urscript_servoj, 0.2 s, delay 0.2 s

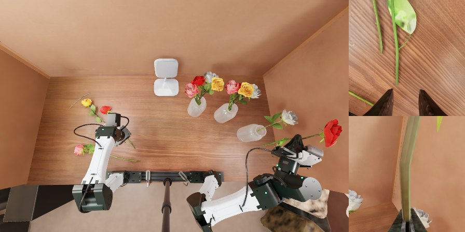R joints -63 54 74 -21 -35 -12, 206 -477 484, 87 -49 -2, -48 -86 16, 5. L joints 2 82 55 -62 4 -40, 234 246 118, 3 -4 -100, 67 -74 5, 26. Camera 149 -7 998, 24 -4 -97, 1 -100 4
servoj([-1.1047, 0.9497, 1.2980, -0.3705, -0.6027, -0.2051]) # right
rq_move(241) # right
servoj([0.0337, 1.4352, 0.9654, -1.0874, 0.0629, -0.6991]) # left
rq_move(182) # left

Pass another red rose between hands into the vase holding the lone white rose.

servoj([-0.9124, 1.1760, 1.3247, -0.2146, -0.3881, -0.1905]) # right
rq_move(255) # right
servoj([0.0478, 1.4601, 0.9695, -1.0923, 0.0270, -0.7175]) # left
rq_move(184) # left
